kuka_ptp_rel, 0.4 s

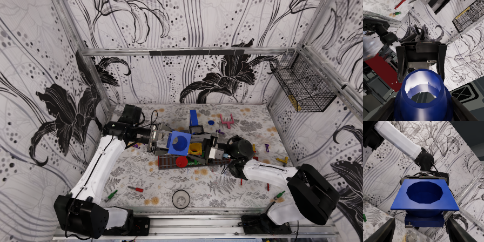R joints 40 84 38 73 -47 -21, 211 27 345, 0 95 31, 76 -20 62, 70. L joints -12 77 79 -61 79 -82, 218 85 362, -11 -97 -19, 74 -21 63, 68. Camera -129 58 897, 64 0 -77, -1 -100 -1

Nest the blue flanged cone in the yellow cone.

R: PTP_REL {A1 1.12, A2 0.61, A3 1.42, A4 -1.34, A5 1.02, A6 -0.74}
R: GRIP(71.5)
L: GRIP(27.4)
